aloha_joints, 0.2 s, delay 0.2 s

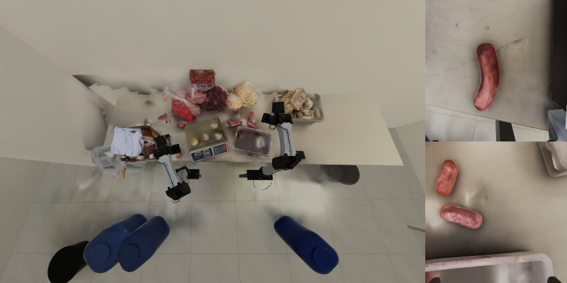R joints 0 97 100 -67 9 14, 398 -337 247, 42 -15 -89, -29 -96 2, 77. L joints 28 58 57 -73 5 14, 178 388 179, 28 5 -96, 23 -97 2, 76. Camera -30 58 1085, 29 3 -96, 1 -100 -3
[0.485, 1.012, 0.998, -1.277, 0.086, 0.236, 0.80, -0.002, 1.697, 1.737, -1.171, 0.153, 0.246, 0.81]

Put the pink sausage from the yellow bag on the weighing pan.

[0.563, 0.922, 0.835, -1.228, 0.082, 0.267, 0.65, 0.192, 2.000, 1.824, -0.945, 0.381, 0.676, 0.66]
